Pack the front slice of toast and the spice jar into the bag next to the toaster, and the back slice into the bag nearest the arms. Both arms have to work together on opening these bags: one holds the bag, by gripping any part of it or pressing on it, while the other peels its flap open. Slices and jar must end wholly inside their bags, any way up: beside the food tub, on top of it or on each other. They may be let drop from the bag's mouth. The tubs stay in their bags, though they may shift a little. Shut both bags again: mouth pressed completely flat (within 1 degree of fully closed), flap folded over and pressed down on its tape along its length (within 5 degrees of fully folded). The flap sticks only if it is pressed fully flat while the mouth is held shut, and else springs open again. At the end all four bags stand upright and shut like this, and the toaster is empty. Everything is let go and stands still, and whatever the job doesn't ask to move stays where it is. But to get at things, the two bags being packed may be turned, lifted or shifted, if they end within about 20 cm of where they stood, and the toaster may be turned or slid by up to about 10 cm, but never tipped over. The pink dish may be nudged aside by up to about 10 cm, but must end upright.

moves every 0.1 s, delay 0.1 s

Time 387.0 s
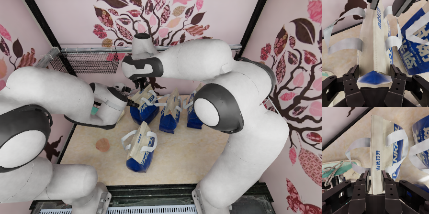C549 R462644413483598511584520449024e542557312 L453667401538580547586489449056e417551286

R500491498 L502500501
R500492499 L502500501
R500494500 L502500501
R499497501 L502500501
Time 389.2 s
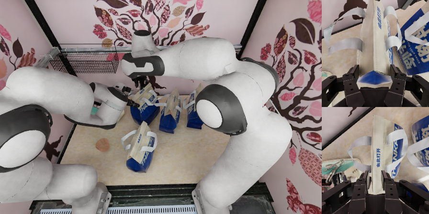C549 R462642413483598511584520450024e542557311 L453667401538580547586488450056e417551286

hold
hold
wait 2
R511490496500500500540 L499501500500500500515
R522480493500500500540 L499501500500500500515
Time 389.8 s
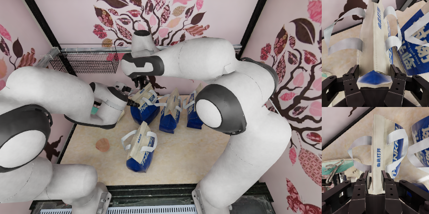C549 R463641413483598511584520450027e543557310 L453667401538580547586488450056e417551286

R532471489500500501540 L499501500500500500515
R528473488500501501540 L499501500500500500509
R537466482500501501540 L490486489
R544463475499500501533 L482470480
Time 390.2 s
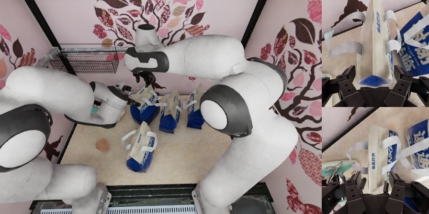C549 R470634413484598511584520450061e546555307 L454665402539579547585488449071e417551283

R537472476499500502524 L480457476
R526482480500500502516 L480450473
R513494483500500502507 L482453473
R505502486 L482457473
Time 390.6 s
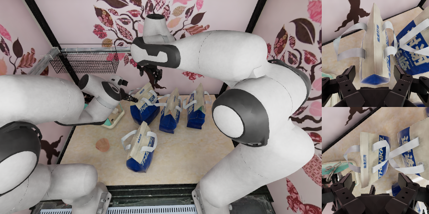C549 R479625411484598512584520450085e550553301 L451651400540579547585488449071e417552271

R502505488 L480460475
R501505489 L480466477
R501503490 L474469477
R500502490 L470473476
